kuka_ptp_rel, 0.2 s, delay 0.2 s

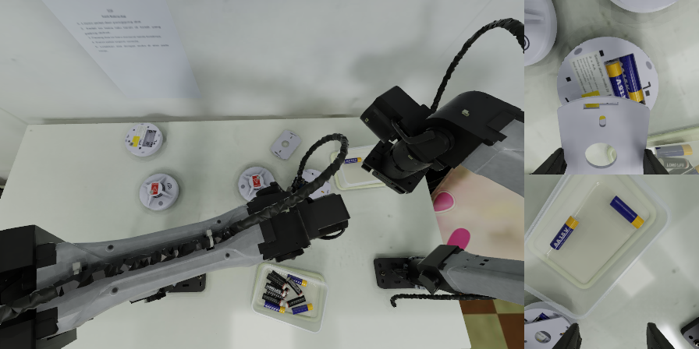R joints 35 82 68 -75 9 76, 212 -196 131, 9 -13 -99, -67 -75 3, 49. L joints -73 90 67 -63 -4 -45, 93 39 96, 8 -4 -100, -48 -88 0, 59. Camera 43 73 624, 33 -1 -94, -2 -100 0

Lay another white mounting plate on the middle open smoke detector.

R: PTP_REL {A1 0.07, A2 -0.22, A3 -0.21, A4 -0.04, A5 0.15, A6 -0.05}
R: GRIP(50.0)
L: PTP_REL {A1 0.01, A2 0.01, A3 0.09, A4 -0.17, A5 0.06, A6 -0.06}
L: GRIP(54.5)
